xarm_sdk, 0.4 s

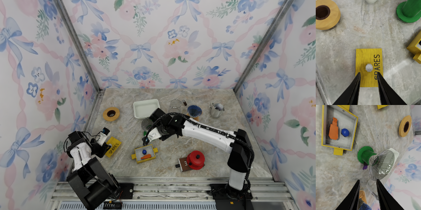R 274 80 158, 38 29 -88, 71 51 48, 37. L 221 380 69, 50 -29 -82, -51 -86 -1, 35. Camera -120 83 879, 63 0 -78, 0 -100 1
right.set_servo_cartesian([273.8, 80.3, 157.8, 151.3, -0.9, 125.9])
right.set_gripper_position(339)
left.set_servo_cartesian([221.0, 379.9, 68.6, -179.6, -35.1, -30.7])
left.set_gripper_position(324)

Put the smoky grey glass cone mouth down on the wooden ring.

right.set_servo_cartesian([276.0, 82.1, 158.8, 150.9, -0.2, 125.6])
right.set_gripper_position(329)
left.set_servo_cartesian([220.1, 379.7, 67.4, -179.8, -34.9, -30.3])
left.set_gripper_position(334)
